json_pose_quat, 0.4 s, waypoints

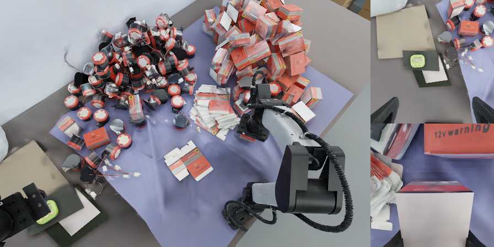R 202 -377 44, 9 -13 -99, -81 -59 0, 52. L 278 279 299, 46 1 -89, 0 -100 -2, 94. Camera 54 0 800, 37 -23 -90, -53 -85 0
{"right": {"position": [0.202, -0.377, 0.044], "rotation": [0.039, 0.887, -0.454, 0.071], "gripper": 0.052}, "left": {"position": [0.278, 0.279, 0.299], "rotation": [0.007, -0.972, 0.002, -0.236], "gripper": 0.094}}

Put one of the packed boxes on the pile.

{"right": {"position": [0.203, -0.381, 0.026], "rotation": [0.049, 0.886, -0.453, 0.089], "gripper": 0.046}}
